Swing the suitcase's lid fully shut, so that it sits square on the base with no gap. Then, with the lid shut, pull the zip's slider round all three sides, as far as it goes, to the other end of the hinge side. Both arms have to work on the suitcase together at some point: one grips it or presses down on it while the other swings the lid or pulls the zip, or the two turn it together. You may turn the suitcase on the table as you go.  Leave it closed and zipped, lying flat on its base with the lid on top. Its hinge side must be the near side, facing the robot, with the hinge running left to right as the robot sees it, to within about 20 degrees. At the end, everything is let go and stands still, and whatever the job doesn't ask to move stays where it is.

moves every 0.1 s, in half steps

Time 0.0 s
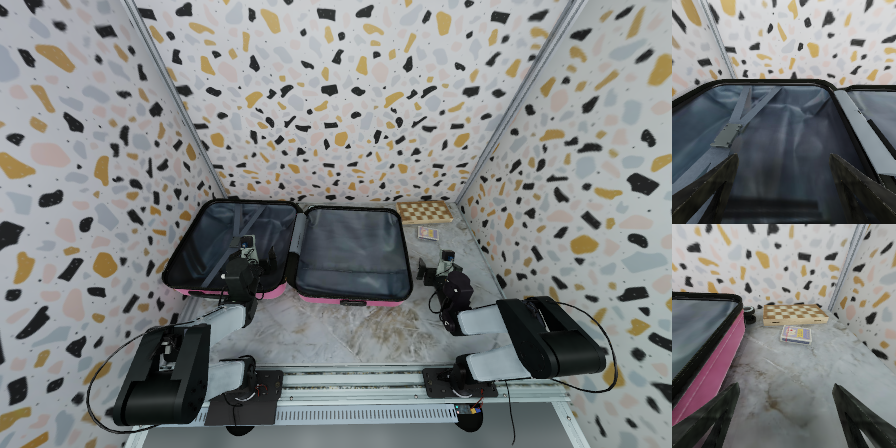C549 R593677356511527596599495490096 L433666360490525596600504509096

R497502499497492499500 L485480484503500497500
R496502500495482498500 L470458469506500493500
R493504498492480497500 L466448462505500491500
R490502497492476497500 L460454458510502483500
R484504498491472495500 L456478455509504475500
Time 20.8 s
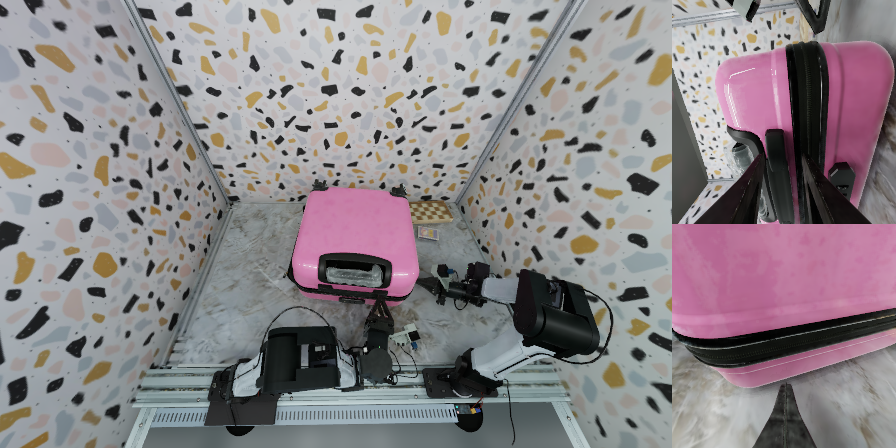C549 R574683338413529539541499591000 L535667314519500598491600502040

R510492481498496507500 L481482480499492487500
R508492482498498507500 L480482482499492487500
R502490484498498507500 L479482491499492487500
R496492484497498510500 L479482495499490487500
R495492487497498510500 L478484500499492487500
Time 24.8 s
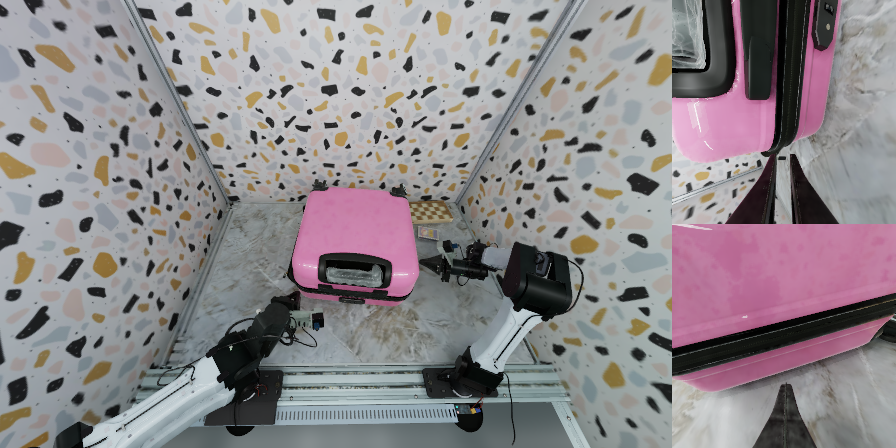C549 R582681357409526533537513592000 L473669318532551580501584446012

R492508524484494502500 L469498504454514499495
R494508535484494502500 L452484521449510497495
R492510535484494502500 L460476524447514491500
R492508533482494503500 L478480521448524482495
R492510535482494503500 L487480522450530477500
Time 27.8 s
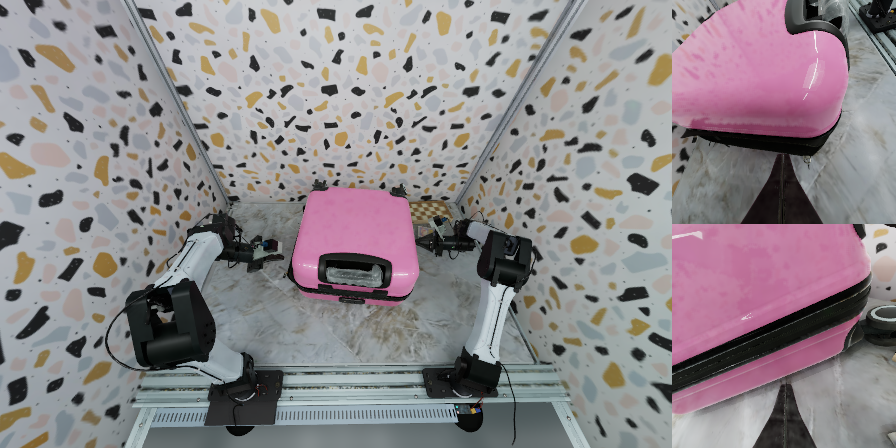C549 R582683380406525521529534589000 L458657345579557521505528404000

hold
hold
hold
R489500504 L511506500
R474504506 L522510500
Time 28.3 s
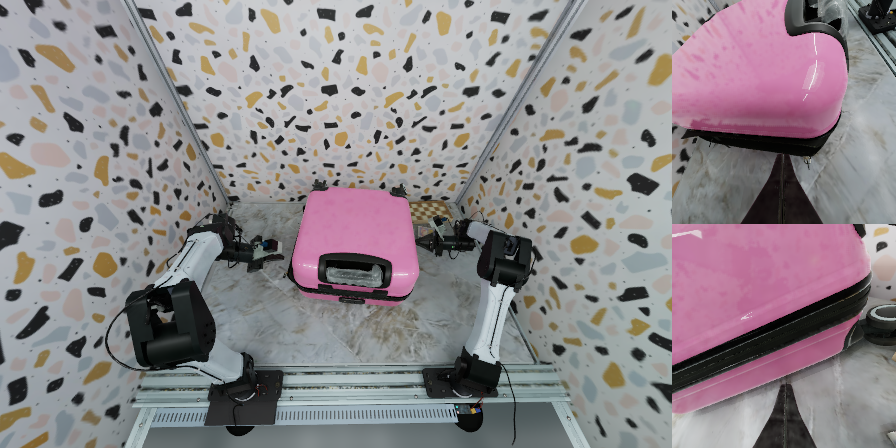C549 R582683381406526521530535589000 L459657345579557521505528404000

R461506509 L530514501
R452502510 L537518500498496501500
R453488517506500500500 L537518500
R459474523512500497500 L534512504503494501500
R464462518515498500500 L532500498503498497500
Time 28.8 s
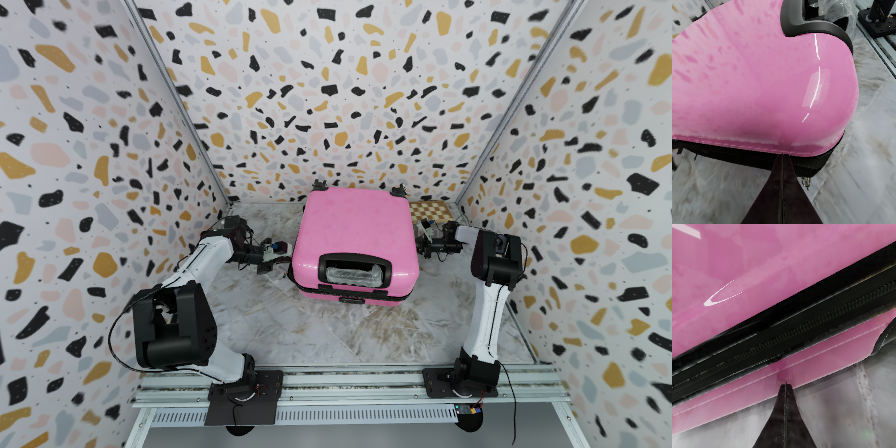C549 R572688381405527518528539588000 L465661344580557519505526404000

R466460511514496503500 L529490493502500493500
R462460508511496506500 L540484476500506489500
R452458510510492509500 L559478459500510485500
R451458524507494508500 L578476437505514485500
R449458535507494508500 L591476421507516486500
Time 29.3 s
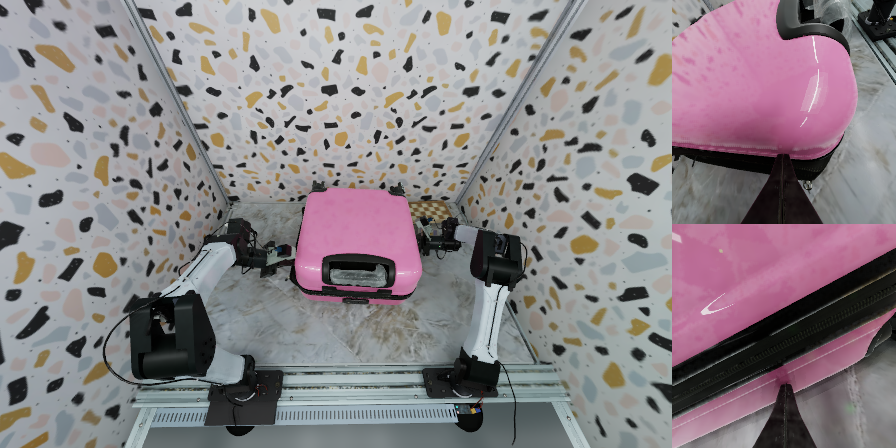C549 R573688385406528521531538587000 L470661340580556519505526404000

R447460530506494509500 L585476432507516486500
R435464530501492508500 L583476437508516488500
R424470530497490508500 L576476448513512489500
R423472524497490508500 L566478461515510490500
R408476523496486506500 L569478458518508491500
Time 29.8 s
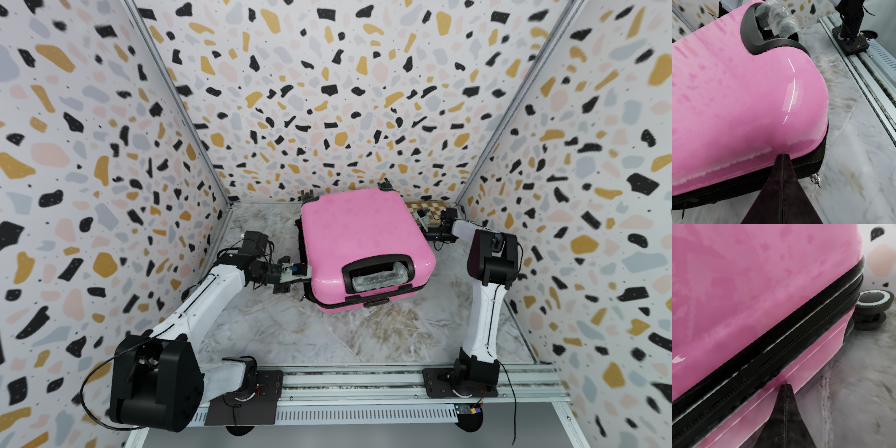C549 R571686394409532524536537586000 L482659326583555512496526404000

R399480521492486507500 L573478460519506493500
R402482513492484507500 L563478475520504492500
R388484510493480516500 L563478475522506489500
R378488507493476520500 L563480479525504486500
R390488499494476522500 L553480492525502488500
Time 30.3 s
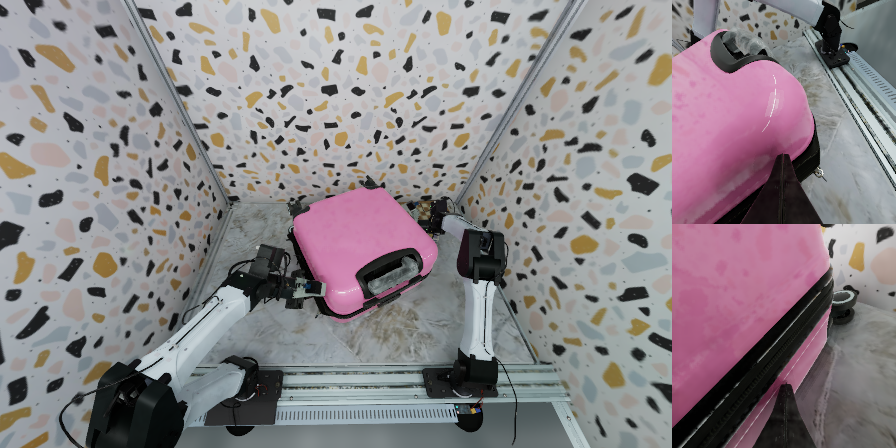C549 R563685402409534522535537586000 L494659314585552506489529405000

R378488490495470526500 L556482489526504483500
R369488483494466528500 L556482491523504478500
R372488480494466528500 L554482496525504477500
R378488469491466527500 L547480499523502478500
R400486460488470524500 L531476513521496483500
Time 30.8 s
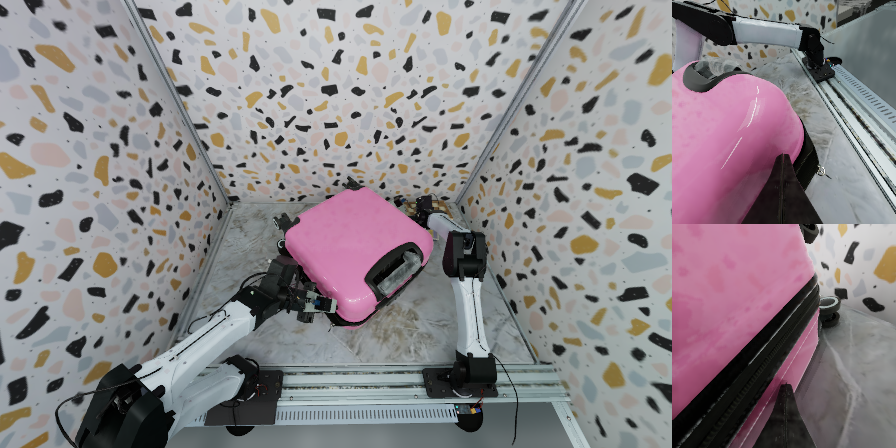C549 R550686407406529515525535590000 L503660306589545499483532407000

R420484456487474522500 L519474527523492487500
R464482458490482517500 L500474528518492491500
R502480462493488514500 L488478524517492493500
R530478467496492510500 L480480519513494495500
R524480469496494510500 L482482516513494495500
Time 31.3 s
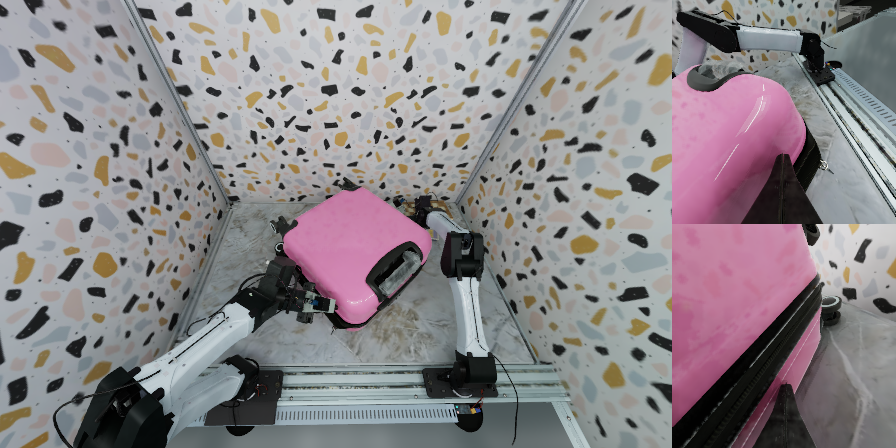C549 R551685404405528512522537590000 L501659306590543500485532406000

R541468484500500506500 L478490500507500497500
R555456498506506500500 L474494489502502499500
R562448505511508496500 L471498486498504501500
R562420514515512488500 L470498488497500499500
R555396519516516481500 L470498495499498496500
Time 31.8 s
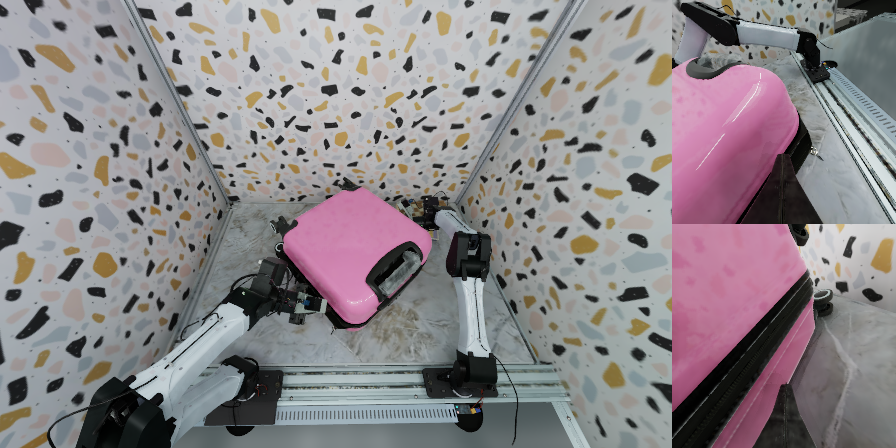C549 R559684403406531514526540588000 L496660305590543498485527405000

R542380518515516477500 L471498498499496496500
R531360518516520474500 L471500498500494494514
R522356517516522474500 L471502498498494494505
R518360512513526473500 L470506501498492494500
R514396509509522479500 L479508495499496496500
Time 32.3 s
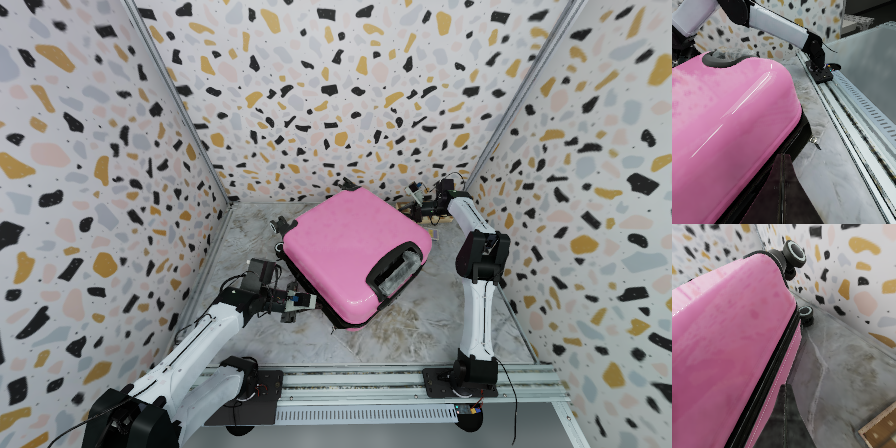C549 R565664405414544526541531586000 L490660306591541502492524403001

R503408501505522481500 L478512500496496495506
R491412495502524478500 L477514503496494495506
R486400491503526475500 L471516509494492496506
R476384482505528474500 L473516513496492495507
R471378475507530474500 L474516515495492493506
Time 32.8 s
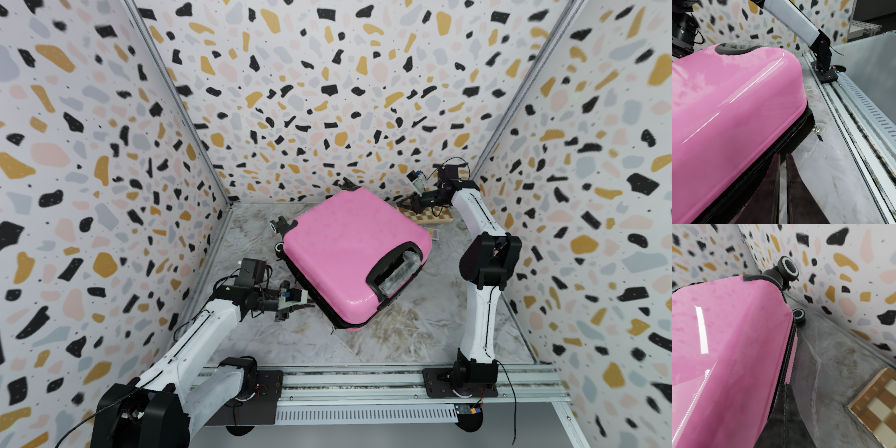C549 R562651403425557534556526579000 L485661309592538506498520402007

R470384473507532474500 L475514518495492493500
R465400466505534474500 L476510520498492494506
R462414463503534475500 L477508522498494494506
R460420460502534478500 L476504527500494494500
R476438473504528483500 L485498521502496495500
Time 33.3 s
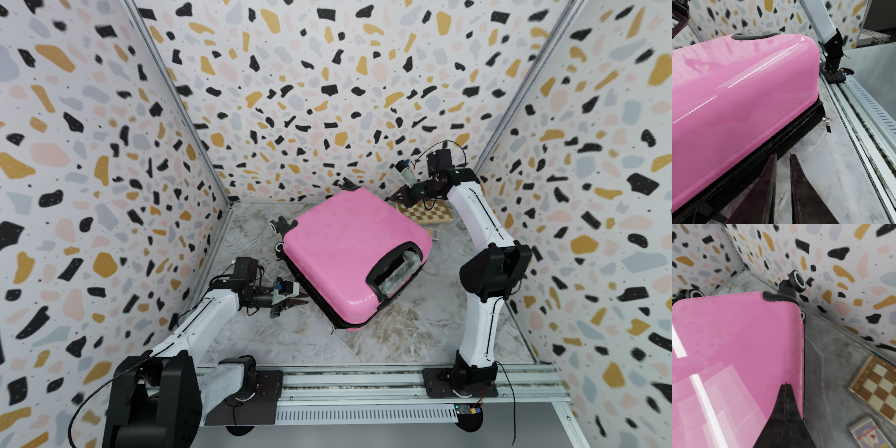C549 R551637395441569542570518570000 L480664314593535510506514401013

R477440470505526485500 L485498521503496497506
R474436467509528484500 L485498523503496497506
R462426459510528483500 L480502532500494496500
R464420465515522488500 L484502524500496496500
R466418462518522491500 L485502523500496496505
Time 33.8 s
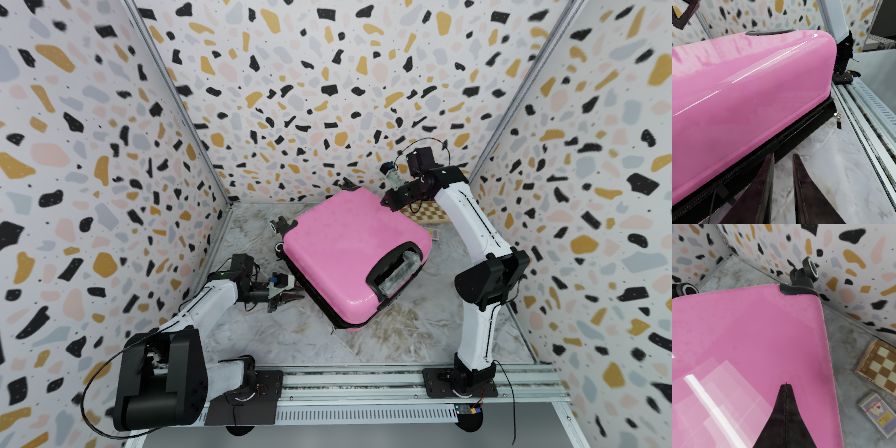C549 R541634386454578543577512562000 L477665319593533513510511401020

R470424462518526491500 L484500524502496495505
R464428454517528489500 L479502530500494496500
R470436462516522492500 L484500524501496497500
R467442459517522493500 L484500524500496496506
R469444461517524495500 L484502524500494496506
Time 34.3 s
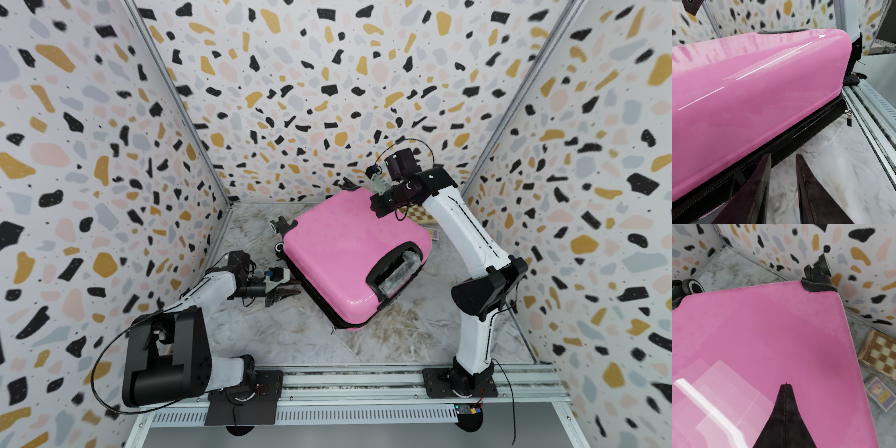C549 R531631376465581547583503556000 L473666324594531516513509401027

R466438453519528494500 L479506528498494494500
R471440460520522496500 L484504519499494496500
R470446458521522498500 L483502522500496496505
R475448458523524497500 L481502523500494496505
R469448450523526499500 L478506530498494494500
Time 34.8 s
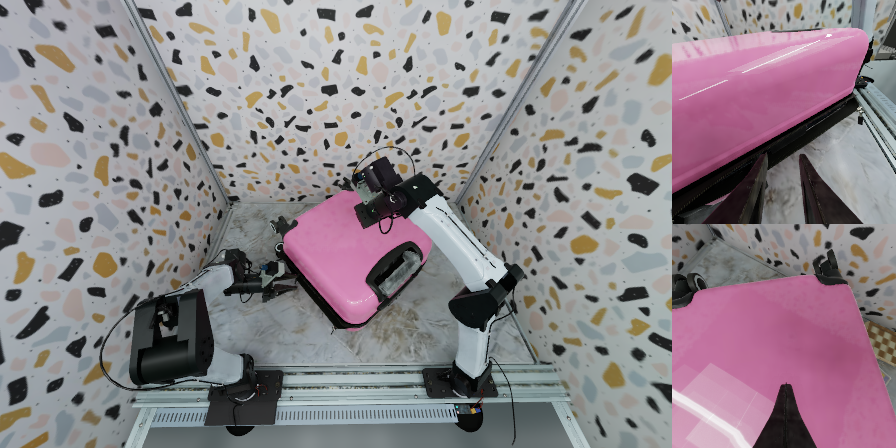C549 R521629365476582551587494550000 L469667329594529519518506402033

R476452460522522500500 L483506522499494496500
R475460458522522502500 L482504520499496496500
R479466459522524502500 L480504519498494494500
R474468450524526501500 L475506525498492494500
R477460459523522504500 L481506518498494494500
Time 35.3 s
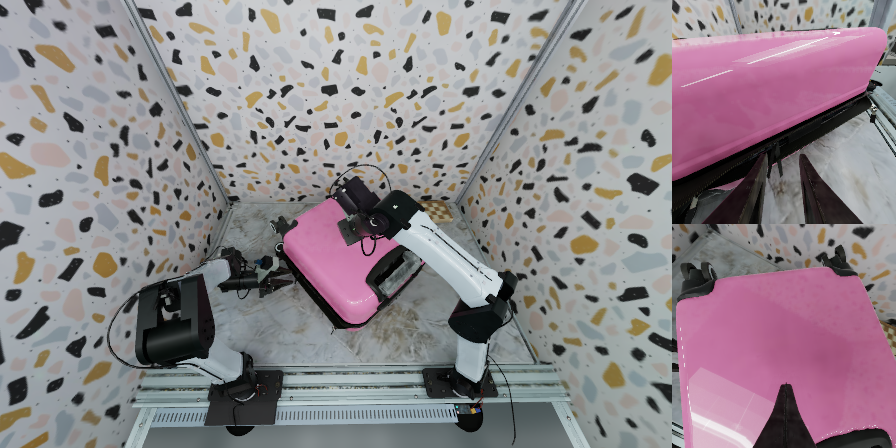C549 R512629352484581556588486545000 L465669334594526523523503403033

R479462459526522505500 L483506517498496494507
R483470457527524504500 L480506521498494494507
R478476451527524504500 L475508523496492495500
R480472461526520507500 L481506516496494495500
R482472460528520510500 L481506518496494495500
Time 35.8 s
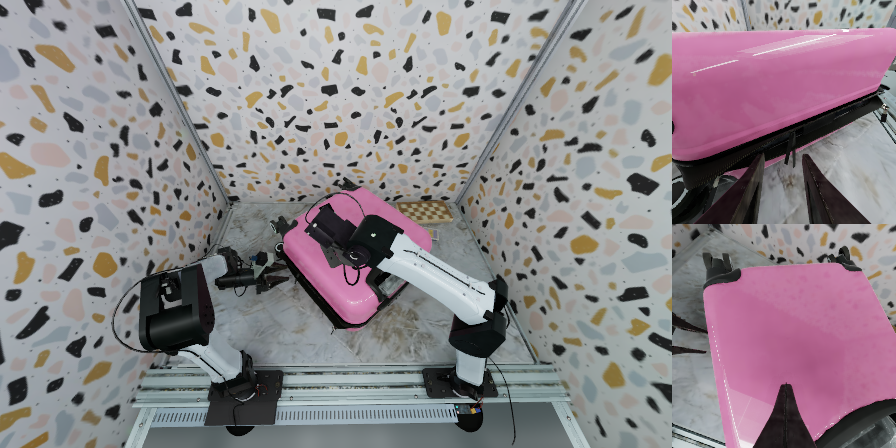C549 R504631339491577563589479539000 L461670339593524526527501404040

R485480461530522510500 L480508519496494495500
R480486450531522507500 L476510520495494493500
R480474461529518512500 L480508514496494495500
R485482461530518512500 L480508514496494495500
R487498462532520509500 L479508513496494495500
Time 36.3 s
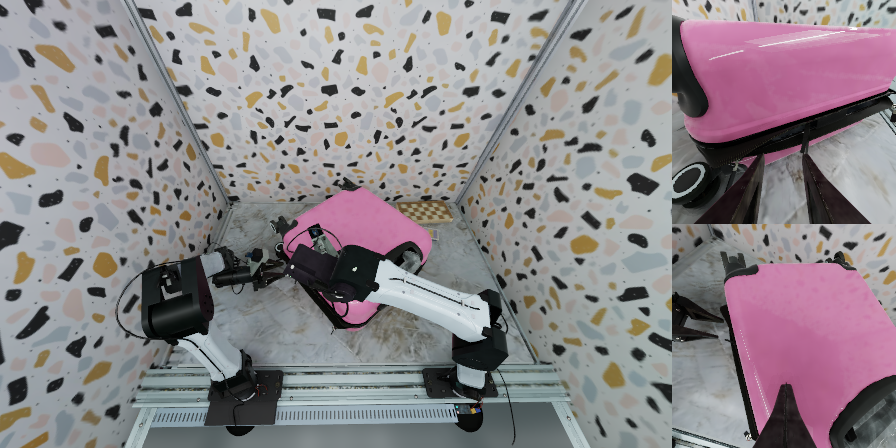C549 R499633328495571571591473533000 L456672343593522530531498405040

R485510452533520508500 L473510519495492493500
R485500461530516512500 L478510515495494493500
R488510464532516511500 L480508514495494493500
R493520466536518509500 L478508515495494493500
R491532456539516511500 L473510519493494494500
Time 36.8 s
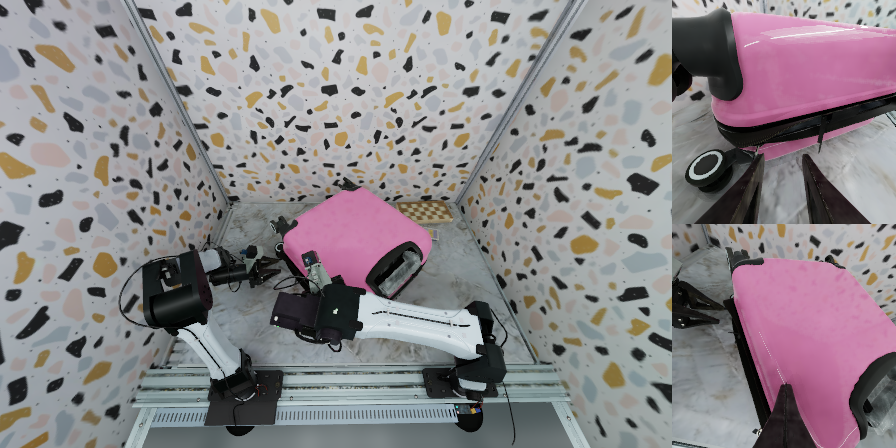C549 R496639316499561579592469525000 L451674347592520533535495406040

R489520466534512510500 L479510513493494494500
R496524467536510514500 L481510512493494494500
R504526473540512514500 L480510510495494493500
R512536470542510513500 L474512517494492491500
R502522473536508516500 L477510513495494493500
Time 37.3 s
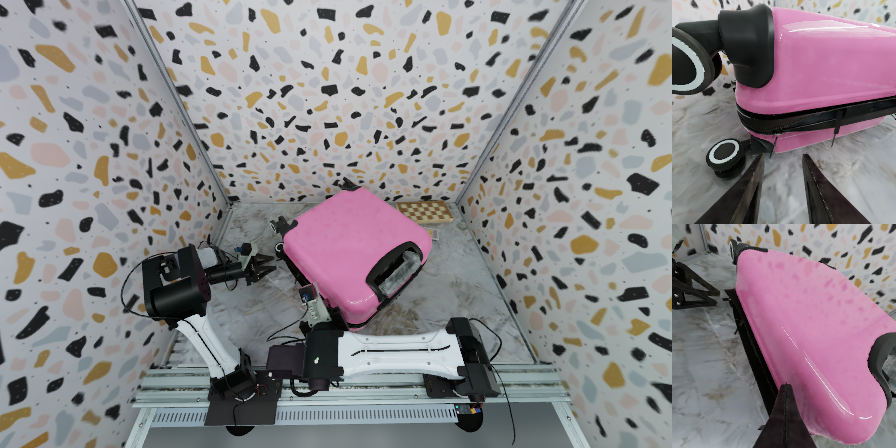C549 R496650305502548588592464518000 L446676351591517537539493408040

R505518481534506515500 L482508509493496494500
R510512492532504515500 L488506507494496496500
R517514495532504511500 L487508505494496496500
R513512495527502509500 L488508503494496496500
R507504495526500511500 L489508504496496495500
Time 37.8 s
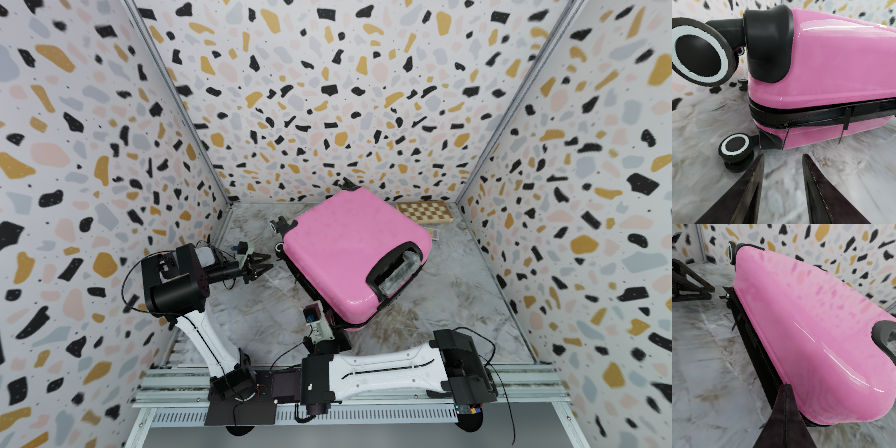C549 R498656301503538592593464512000 L443677353590516539541491409040

R507502497523500508500 L493508503494498496500
R508500499522498506500 L494506502494498496500
R507500497521498505500 L494506502494498496500
R507500497520498503500 L494506500496498495500
R507500497519498503500 L494506500494498496500
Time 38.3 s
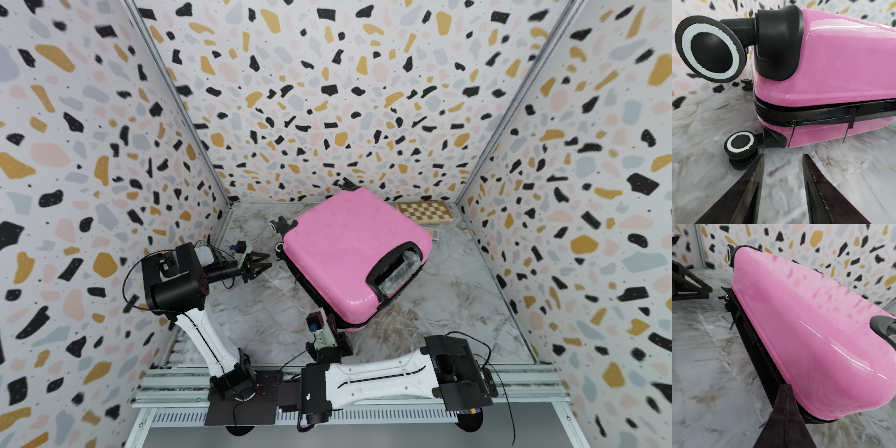C549 R499659300503533594593465509000 L442677355590515540542490410040

R506496500517498504500 L497506499494498496500
R505492502515496505500 L499504496
R501488504514496503500 L500504496
R501488504514496503500 L500504496
R499484503512496504500 L500504496
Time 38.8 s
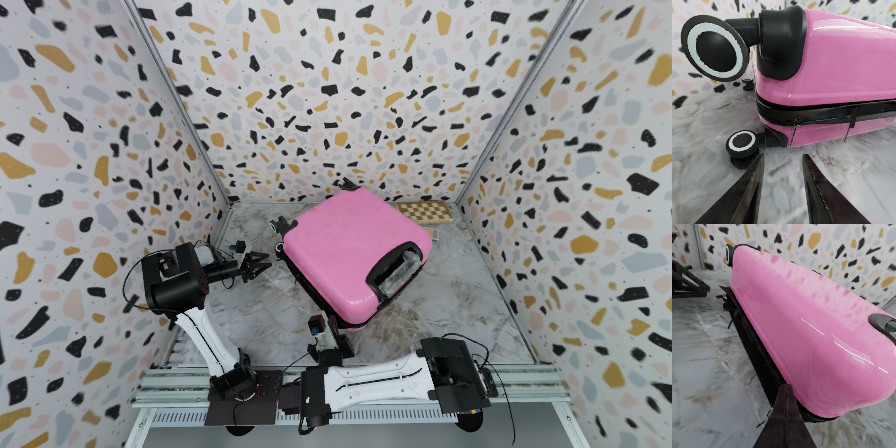C549 R500660300503531595593465509000 L441677355590515541542490410040

R499486503512496504500 L500504496
R499488503510496503500 L500504496
R499490503508498503500 L502504495
R499492503 L503504497
R498492501 L503504497
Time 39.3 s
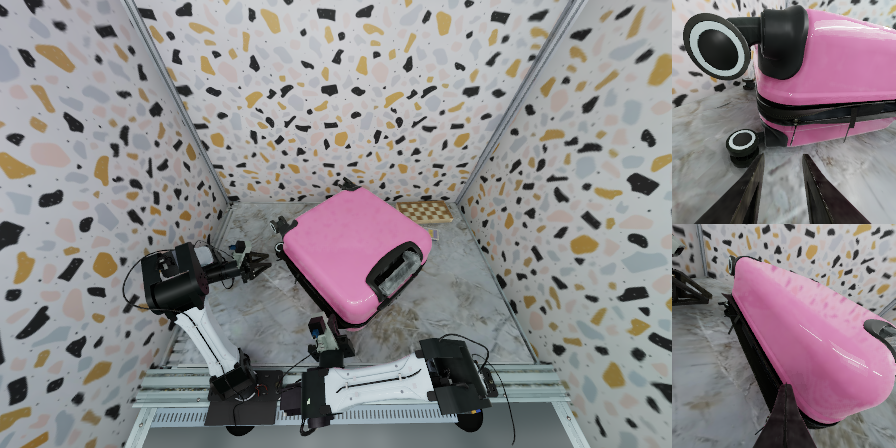C549 R500659300501526597593465508000 L441678355590515541543489410040

R500496500 L503502497
L501502497
hold
hold
hold
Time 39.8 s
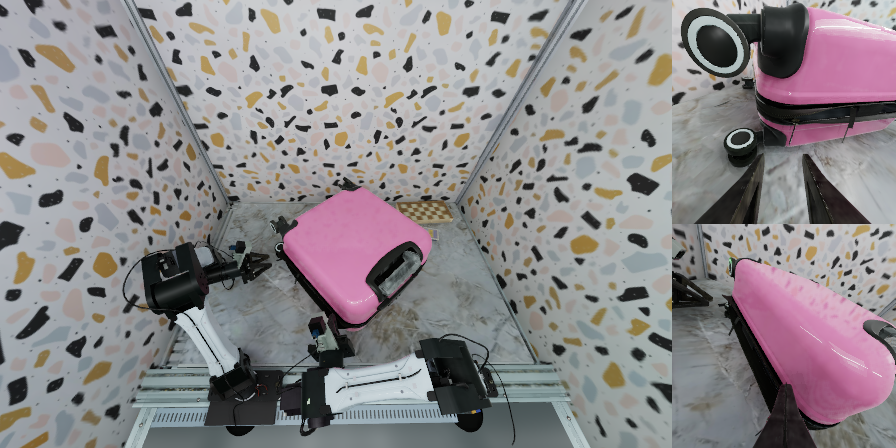C549 R500659300501525597593465508000 L441678354590515541543487411040

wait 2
R502502506492500501500 L514506497498500507500
R503504512485500500500 L526512494497500514500
R503502512485500500500 L525508497500500515500
R501504513483500500500 L521496515507500519500
R502510516483502500500 L515496526511500517500
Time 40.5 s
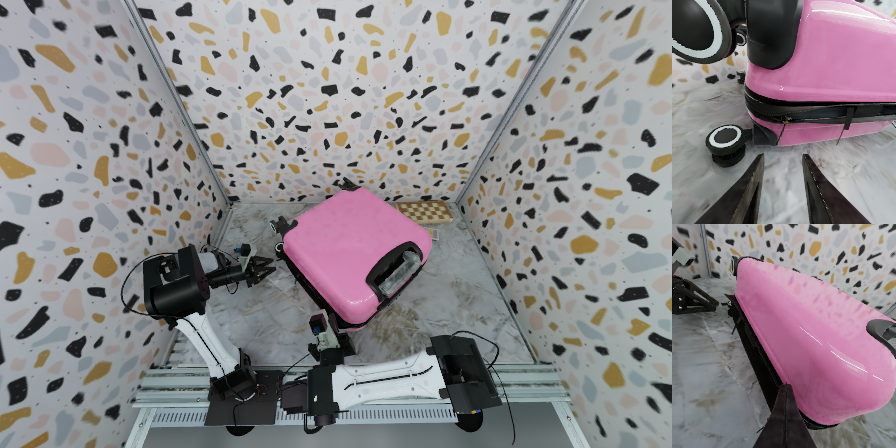C549 R500658300499530595594467511000 L446680352590517541543483412040

R504514516482502498500 L517500526508500514500
R503512514484502498500 L514500525508500514500
R503510512485500500500 L511496522510500513500
R503510514483500500500 L510492520511498513500
R503510514483500500500 L512492519511498513500
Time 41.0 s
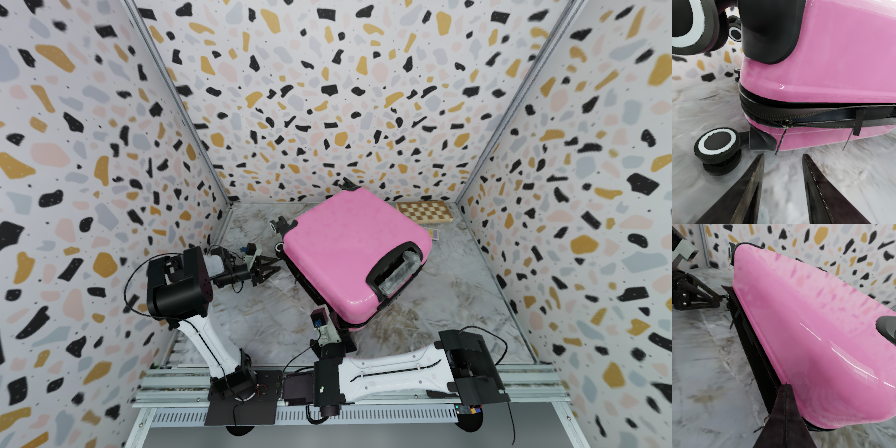C549 R501660302499536593593467514000 L449682353590518540543481412040

R500508515483502500500 L516492518511498513500
R498508512485502500500 L510490520511498513500
R499508509489502500500 L502488521511498513500
R498504507492500501500 L495486521512498515500
R498502505493500503500 L496486517512498515500
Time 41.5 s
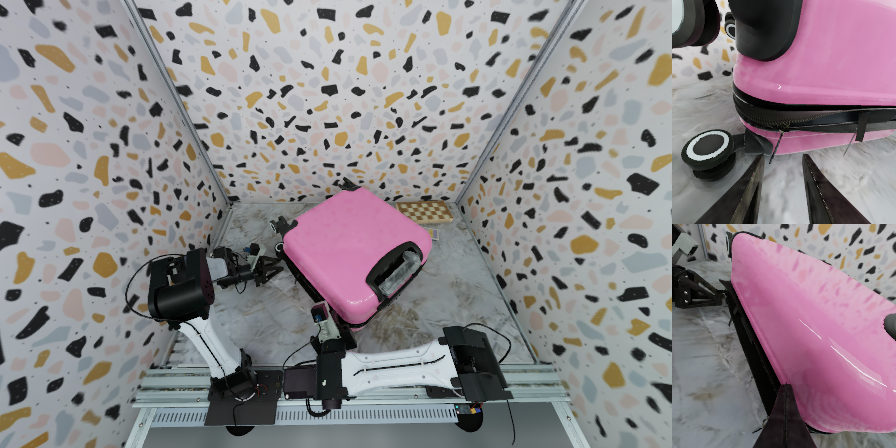C549 R501660303500540592593466515000 L451682353590518540543480412040

R498502507493502503500 L496486517512500515500
R500502506494502502500 L496486517513500512500
R500502506 L497488514511500511500
L497492514510500509500
L497494510507500506500
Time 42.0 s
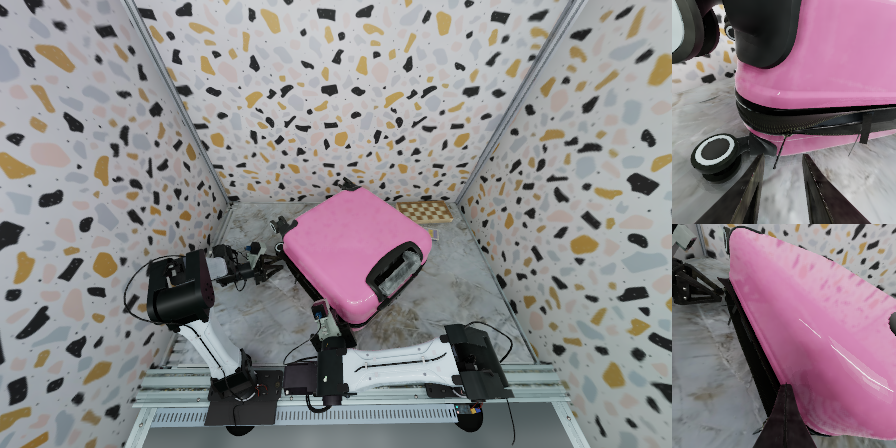C549 R501661304500542591593467515000 L451681355589521541544486411040

L498496507
hold
hold
hold
L502500495499500498478
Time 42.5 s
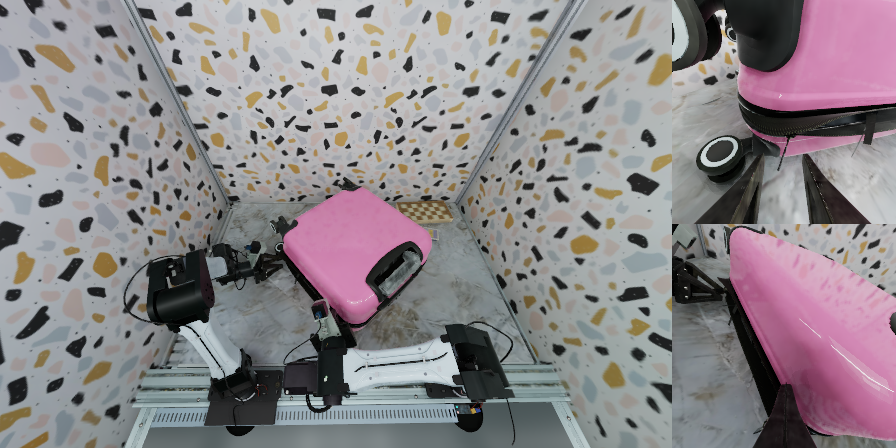C549 R501661304500542591593468515000 L451681355589521541544488411035

L504502488499500498478
L505502485499500498487
L505502485499500498481
L505506485497500499482
L504506488497500497493
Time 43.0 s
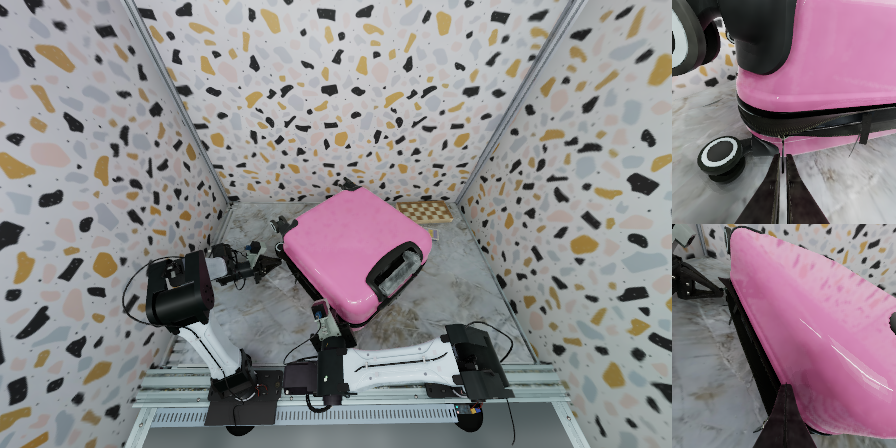C549 R501661304500542591593468515000 L451680355588521542545489411006

L504508488497500497495
L504508488497500497495
L504508488497500497495
L503508490
L503506492
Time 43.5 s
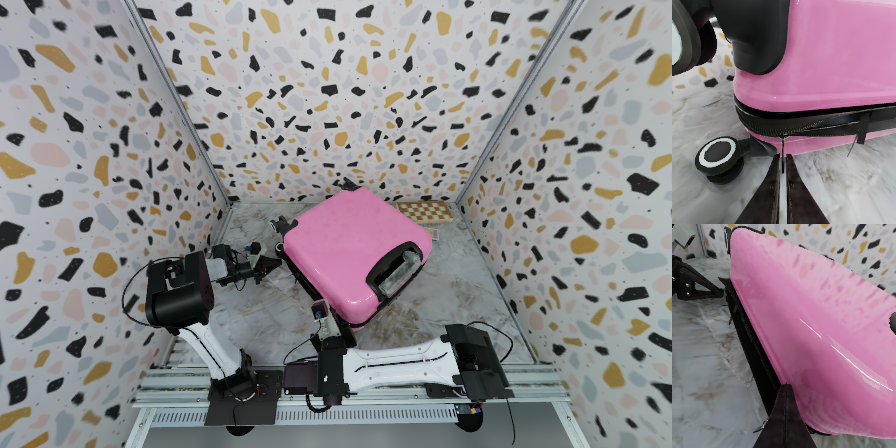C549 R501661304500542591593468515000 L451680354588521542544490411005

L503506492
L504506494
L500506496
L501506497
L501506497
L501506497
L501506497
L501506497
L501506497
L501506497
L501506497
L501506497
L499506498
R512498508500502496500 L497510493491498499495
R522498517503502490500 L497516488487496499495
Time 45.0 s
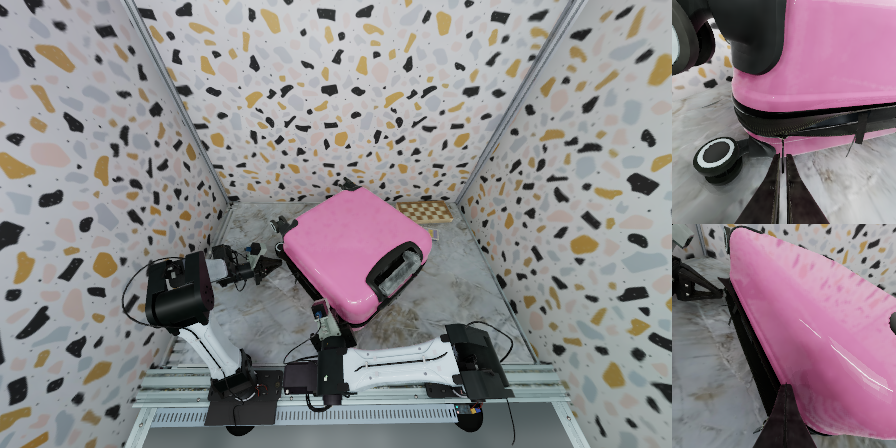C549 R501661304500542591593468515000 L451680354589520542544490411005

R539498523505504485500 L499522475477492501495
R553500524507506480500 L498528462468486502495
R555502513506504483500 L505528447462476507495
R559502507505504485500 L506526439455466511495
R562502504506506487500 L506528439453458517495
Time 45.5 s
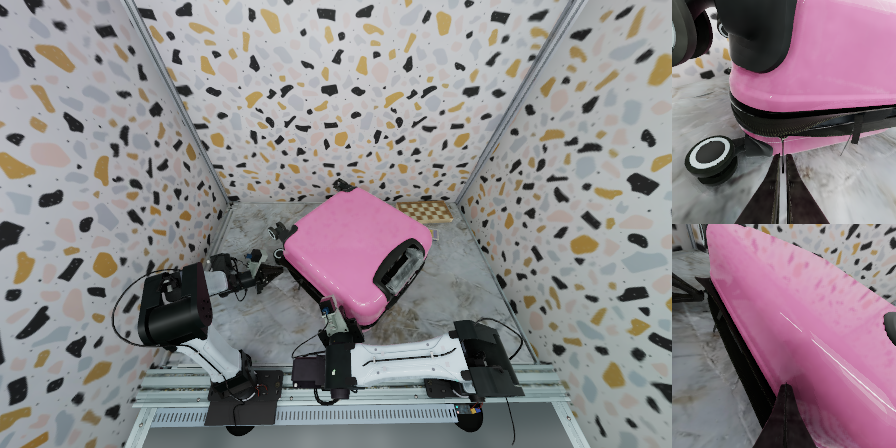C549 R507660306503542591592464513000 L454680345586523546550482415006

R559500502505506491500 L505532447449454518495
R559502502505506491500 L501536454446450517495
R561502502505506491500 L501540454446448517495
R563502501505506491500 L502544450448446514495
R563500503505506491500 L502548445448444514495
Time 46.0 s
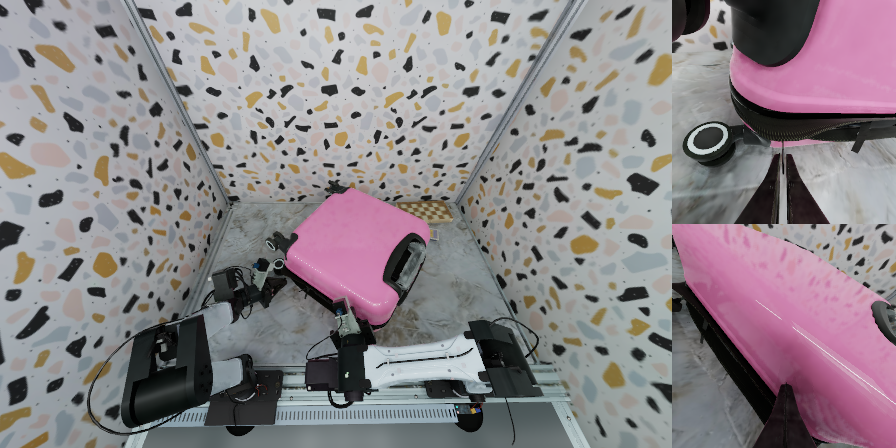C549 R515660305505542591593465511000 L459680335572539558569474432006

R563500503505506491500 L501554442447442512495
R564500505505506491500 L499560438445440513495
R562500505505506491500 L495562438448442514495
R561500508503506492500 L492566436450444515495
R559500509503506490500 L486568437452444515495
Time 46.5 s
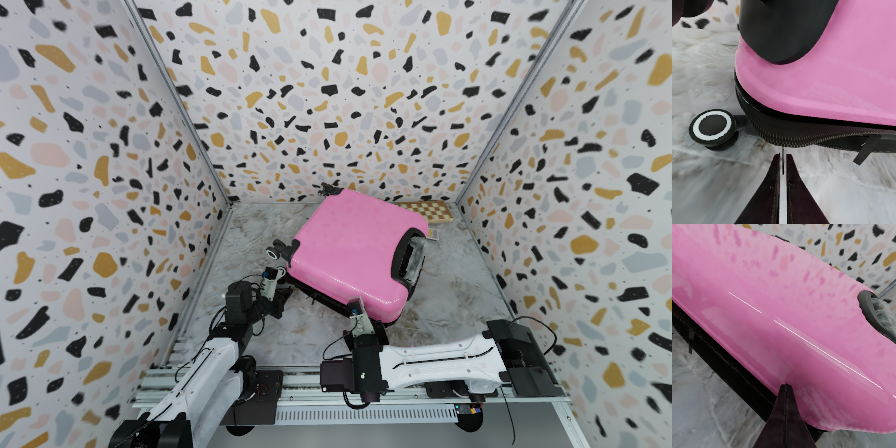C549 R523659305506542591594467509000 L464680327553550568584473454005

R559500509503506490500 L482568438455446518495
R558502511503506490500 L480566439462448517495
R559502513501508491500 L479564442467452520495
R558502516499508492500 L475562443471454520495
R556502517499508492500 L473558448475456523495
